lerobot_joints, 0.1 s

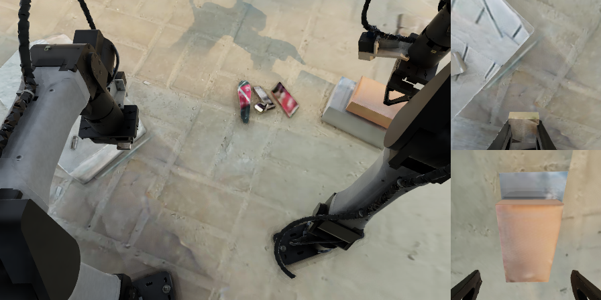R joints -45 104 101 -87 0 -89, 235 -451 180, 0 1 -100, 70 -72 -1, 92. L joints -16 99 84 -74 0 0, 304 132 133, 1 -1 -100, -28 -96 0, 26. Camera -2 15 697, 36 -13 -92, -31 -95 2
{"right_j1.pos": -44.9, "right_j2.pos": 103.9, "right_j3.pos": 100.6, "right_j4.pos": -87.1, "right_j5.pos": -0.4, "right_j6.pos": -89.0, "right_grip.pos": 99, "left_j1.pos": -15.9, "left_j2.pos": 98.8, "left_j3.pos": 84.0, "left_j4.pos": -74.3, "left_j5.pos": 0.2, "left_j6.pos": 0.1, "left_grip.pos": 28}

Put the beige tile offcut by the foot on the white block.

{"right_j1.pos": -47.6, "right_j2.pos": 104.6, "right_j3.pos": 100.7, "right_j4.pos": -86.4, "right_j5.pos": 0.1, "right_j6.pos": -89.5, "right_grip.pos": 100, "left_j1.pos": -8.9, "left_j2.pos": 102.1, "left_j3.pos": 88.6, "left_j4.pos": -75.9, "left_j5.pos": 0.8, "left_j6.pos": 7.5, "left_grip.pos": 0}
